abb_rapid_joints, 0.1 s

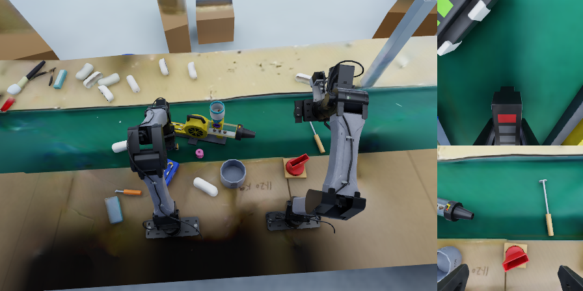R joints -13 76 100 -84 -6 -11, 278 -270 311, 50 1 -86, -1 -100 -1, 92. L joints 3 111 75 -52 0 -87, 353 251 15, 1 2 -100, 100 -1 1, 23. Camera -193 49 982, 48 -1 -88, -6 -100 -2
T_ROB_R: MoveAbsJ [-12.9,75.8,99.7,-83.5,-6.4,-10.7], vmax, fine, tool0;
T_ROB_R: g_MoveTo 92.0;
T_ROB_L: MoveAbsJ [2.5,111.4,75.2,-52.4,-0.2,-87.1], vmax, fine, tool0;
T_ROB_L: g_MoveTo 22.8;

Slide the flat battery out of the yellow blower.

T_ROB_L: MoveAbsJ [2.7,113.8,75.3,-50.8,0.4,-86.9], vmax, fine, tool0;
T_ROB_L: g_MoveTo 36.7;
